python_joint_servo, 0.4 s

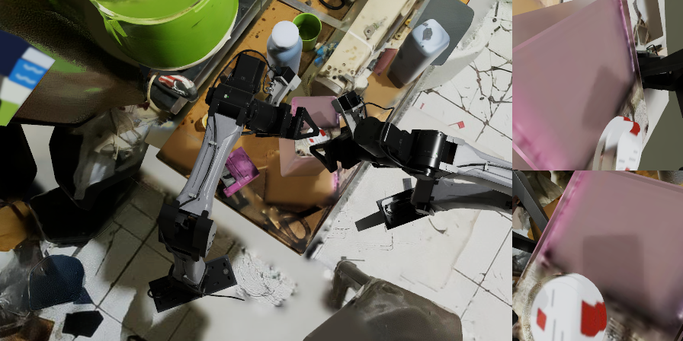R joints 52 56 61 -49 7 43, 187 -93 249, 51 48 -71, 24 -88 -42, 92. L joints -39 108 108 -75 52 -8, 228 -38 258, -37 -70 -61, -43 -45 78, 92. Camera -18 150 1301, 18 -7 -98, -33 -94 0
right.servo_j([0.906, 0.985, 1.057, -0.859, 0.121, 0.749])
right.gripper.move(0.092)
left.servo_j([-0.674, 1.892, 1.885, -1.302, 0.904, -0.143])
left.gripper.move(0.092)

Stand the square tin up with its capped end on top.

right.servo_j([0.898, 0.875, 1.073, -0.947, 0.086, 0.721])
left.servo_j([-0.597, 1.922, 1.986, -1.416, 0.903, 0.011])
